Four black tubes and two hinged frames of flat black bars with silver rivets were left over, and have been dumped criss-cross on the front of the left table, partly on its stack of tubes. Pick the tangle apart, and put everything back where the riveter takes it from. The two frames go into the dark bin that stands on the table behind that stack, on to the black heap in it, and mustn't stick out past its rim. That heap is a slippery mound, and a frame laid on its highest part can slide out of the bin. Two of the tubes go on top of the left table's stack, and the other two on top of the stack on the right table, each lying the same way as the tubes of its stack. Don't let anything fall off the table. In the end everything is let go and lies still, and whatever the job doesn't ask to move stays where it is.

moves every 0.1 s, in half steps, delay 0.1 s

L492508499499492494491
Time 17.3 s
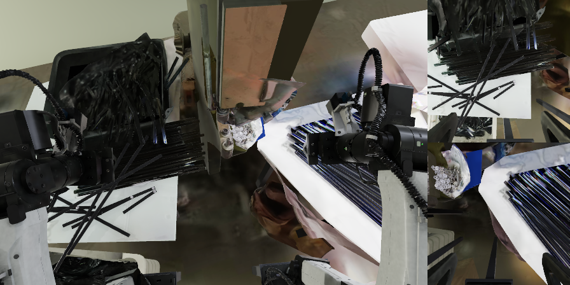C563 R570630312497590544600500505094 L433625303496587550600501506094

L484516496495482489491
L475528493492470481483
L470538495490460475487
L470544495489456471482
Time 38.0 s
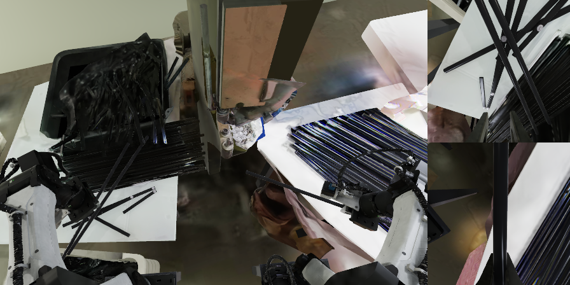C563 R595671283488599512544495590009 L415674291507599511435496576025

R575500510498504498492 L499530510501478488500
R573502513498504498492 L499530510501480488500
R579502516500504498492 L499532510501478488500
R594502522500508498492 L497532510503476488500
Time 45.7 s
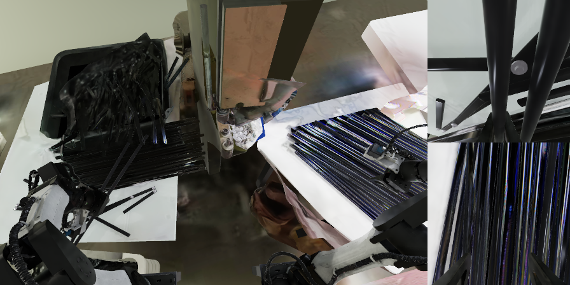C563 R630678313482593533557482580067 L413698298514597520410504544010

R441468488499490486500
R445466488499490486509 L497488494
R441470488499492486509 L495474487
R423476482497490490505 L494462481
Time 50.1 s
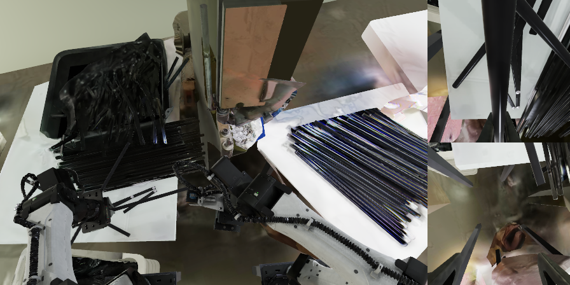C563 R506668286473596511511491599084 L425683286516597516473489596011

R424466516519498506500 L515484487504524502490
R424466516517498508500 L514484485504522502490
R420466516517498508500 L513486487504522502490
R402466510517496508500 L517484488506524503490
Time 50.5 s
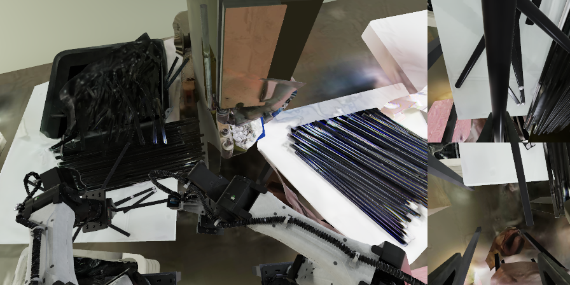C563 R495668284472595510507491599084 L427683286516597515482488598011

R422468512517498508500 L515484489506520503490
R422472514517498508500 L515484487506518503490
R418474514519498510500 L515484489504518502490
R398476510519494510500 L515486489504520502490
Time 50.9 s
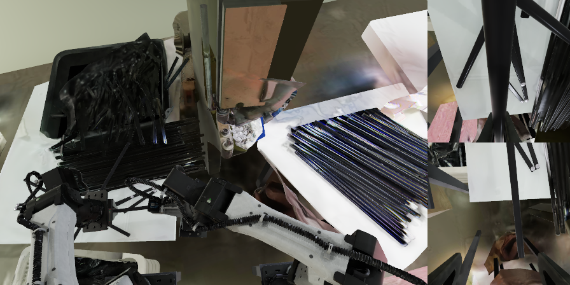C563 R484668283471595510503491600084 L428682286516597516489486598011

R423476510517496510500 L513486489504516502490
R436494518517498510500 L511486489504514502490
R449508523517502510500 L511486489504514502490
R449516523517500508500 L511486489504514502490
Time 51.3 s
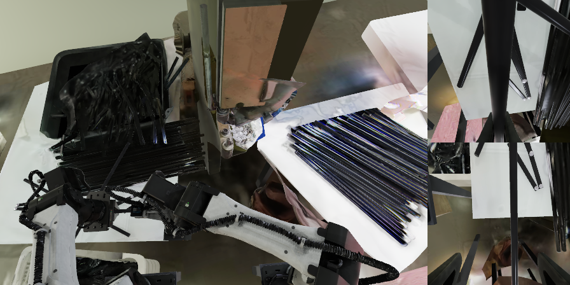C563 R474670281470595509500490600084 L429682286517597515494485599011

R458524522515500508500 L509486489504510500490
R468524519516500506500 L507486489504508500490
R476520518516502506500 L507486491502508500490
R478516518514502505500 L507486491502506500490
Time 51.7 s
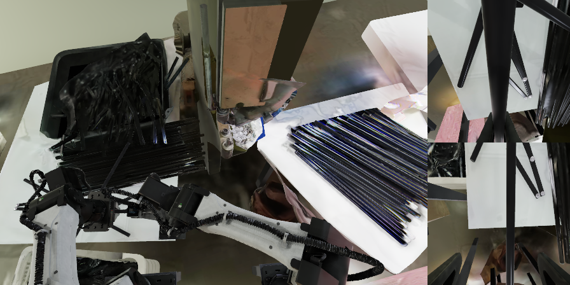C563 R470675282468594510500489599084 L430682285517597515497485599011

R478510516514500505500 L507488491502506500490
R480508516514500503500 L507486493502506500490
R482508516514500503500 L505486492504506500490
R482510514514500503500 L505486492504506500490
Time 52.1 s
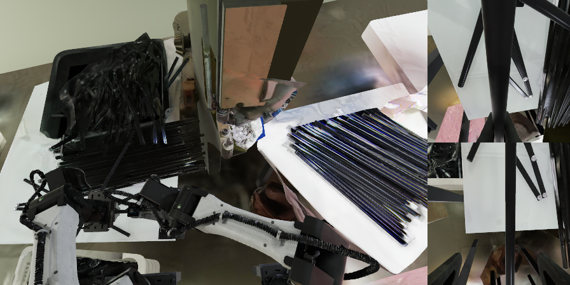C563 R469679283468594511501489599084 L430682285517597515497485599011

R484512514514500503500 L505486492504506500490
R484508514514500503500 L505486492502506500490
R484500514514500501500 L507486493
R484494514514500503500 L505488492
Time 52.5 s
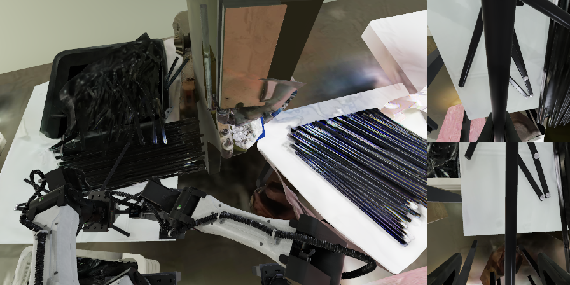C563 R469681283467594511501489599084 L430682285517597515498485599011

R486492515514500503500 L504488496
R486492515514500503500 L502488496
R487492513514500501500 L502488496
R489492513512500501500 L502488496
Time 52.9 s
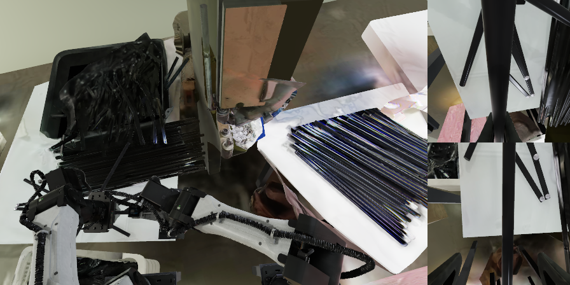C563 R468682283467594511501489599084 L430682285517597515499485599011

R489492513512500501500 L502488496
R489492513512500501500 L502488496
R489492513512500501500 L502490498
R489492513512500501500 L502494500
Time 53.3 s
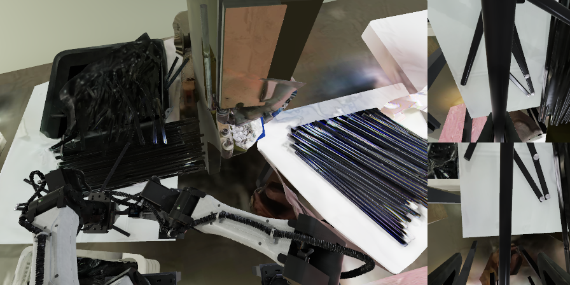C563 R468682283467594511501489599084 L430681284517597515500485599011

R489490511512500501500 L500496502
R489490509510500503500 L500496504
R489490507508500503500 L500496504
R491490507506500503500 L500496504
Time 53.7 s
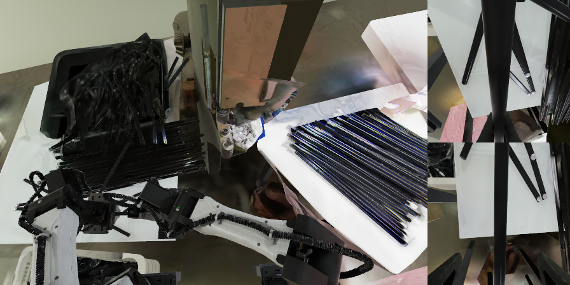C563 R468682284468594514501485599084 L430681284517597515500485599011

R491490505 L500496504
R492490503 L500496504
R492490503 L500496504
R492490503 L500496504
R492490503 L498496504
R492490503 L498496504
R491490505 L498496504
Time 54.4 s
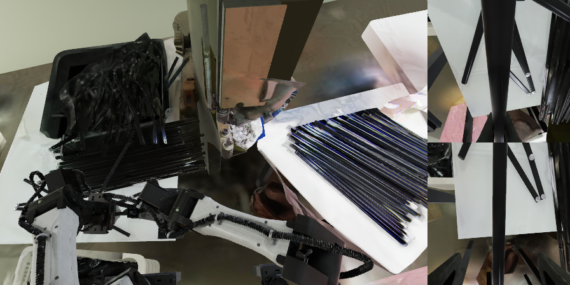C563 R468682284468594515501484599084 L431681284517597515500485599011

R493490505 L498496504
R494492503 L498496504
R496494504 L498496504
R496494504 L498498504
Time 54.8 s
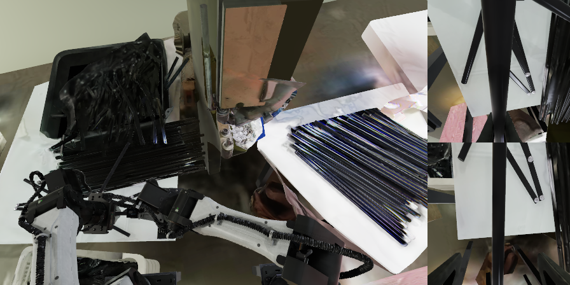C563 R468681284468593516501484599084 L431681284517597515500485599011

R496494504
R496494504
R496494504
R496494502
R496496502
R496496502
R496496502
R498496502
R498496502
R498496502
R498496502
R498496502
R498496502
R498496502
R498496502500500502460
R498498502500500502460
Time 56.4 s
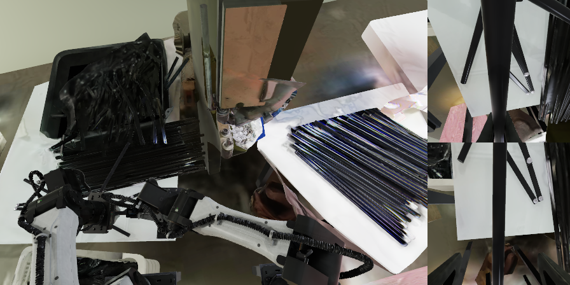C563 R467681285467593516501483599075 L431680284517597515500484599011

R500498500500500502460
R500498500500500500460
R500498500500500500466
R500498500500500500487
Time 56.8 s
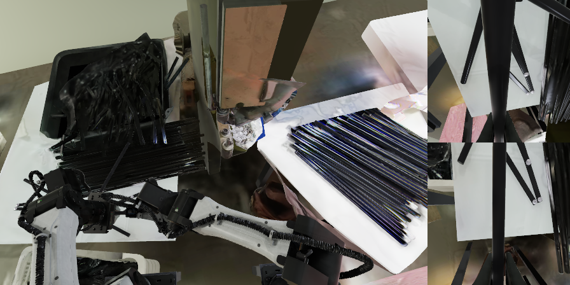C563 R467681285467593516501483599012 L430680284517597516500484599011

R502500500500500500491
R502500502500500500491
R502500500500500500491
L500500498500500500524
L500500498500500500524
L500500498500500500519
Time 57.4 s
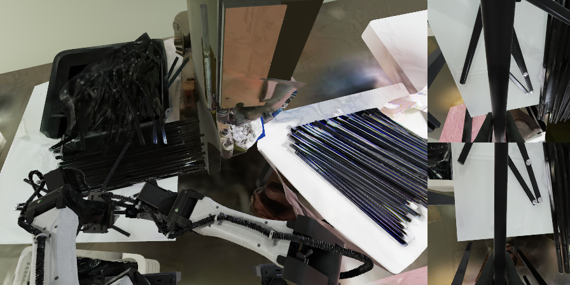C563 R467681285467593516501483599010 L430680285517597516500484599024

hold
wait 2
R530498499 L502470498
R559498498 L502440498
R559498498 L502442498
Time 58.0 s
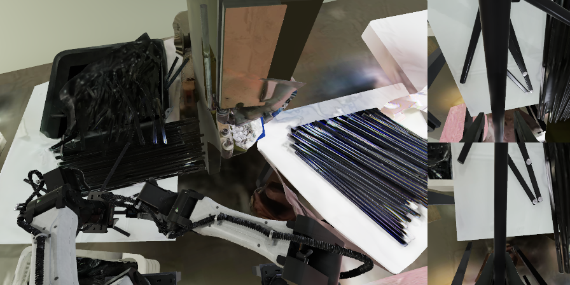C563 R468682284468593516501484599010 L430678285517597516501483599033

R568484499498502502491 L497458494496490498500
R572474499497502506491 L493476485489480493500
R591480493496502504491 L487478491487472491500
R573484489 L486484495489472493500
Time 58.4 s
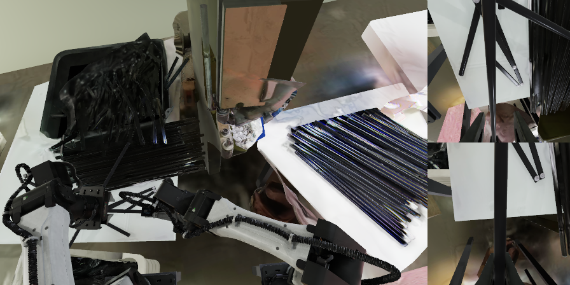C563 R479682285470594517504483599010 L429670286516597519498481598033

R572486483492500501491 L491498493489474491500
R581492476488500499491 L493506491489476491500
R601496472484502494491 L489508493489474491500
R583496474486500495491 L490506497491478493500
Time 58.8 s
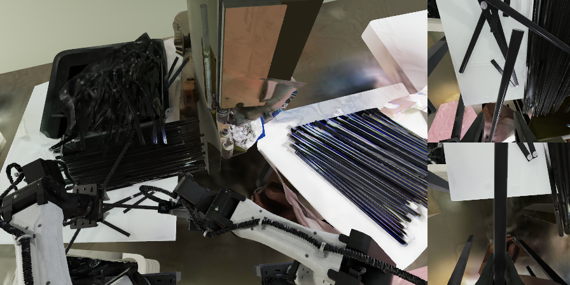C563 R490679286469593518508484598010 L427669287516597518489483598033

R579496470486500497491 L490504497491478493500
R586500467484500494491 L488504499491476493500
R604502462481502494491 L484506498491474493500
R584498466482502494491 L490506497491478493500
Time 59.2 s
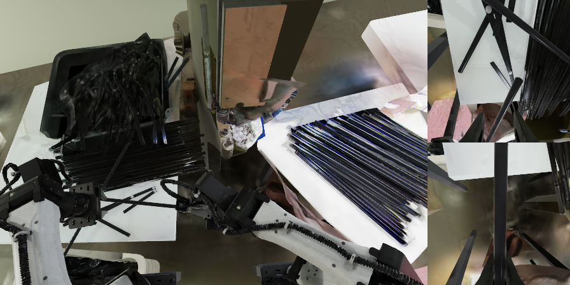C563 R501678285471594517512486598010 L425669287516597518481485597033

R580500462482500496491 L490506499491478493500
R584504460481500494491 L488506501491478493500
R601504456479500494491 L484508498491474493500
R582502460482500494491 L488508497491478493500
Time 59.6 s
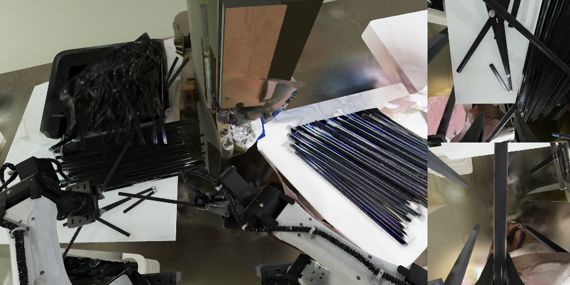C563 R513676285473595515517489598010 L423669288516597517474487596033

R579504456480498496491 L488506497493478493500
R581506452478498496491 L486506501493476493500
R595506451477500494491 L484508500491474493500
R575506451480498496491 L488508501493478493500
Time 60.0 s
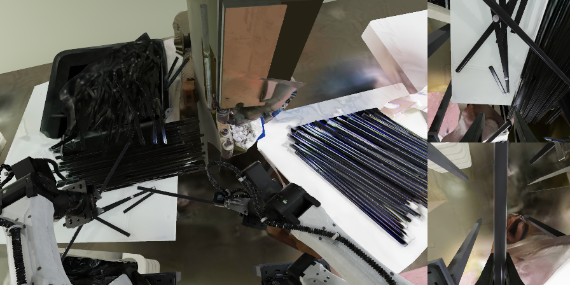C563 R526675285476596514523491597010 L421669288516597517467489594033

R572506447480494498491 L488508501492478495500
R576506445478496498491 L486508501492476495500
R588504447476498498491 L484508502492474495500
R564506446478496500491 L484508502492478495500
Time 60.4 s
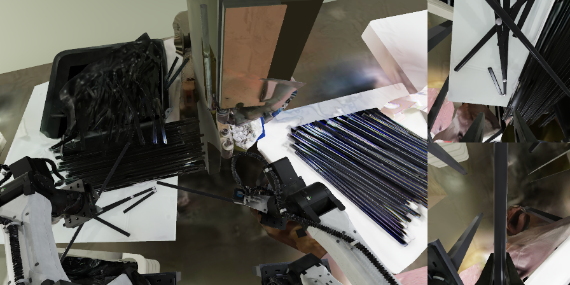C563 R539674285480597513528493596010 L420670288517597517460491591033

R560504444478492502491 L484508502492478495500
R562500446480492502491 L481508504492476495500
R576498447479498504491 L479510504492474495500
R551496451483494504491 L484508502494478495500
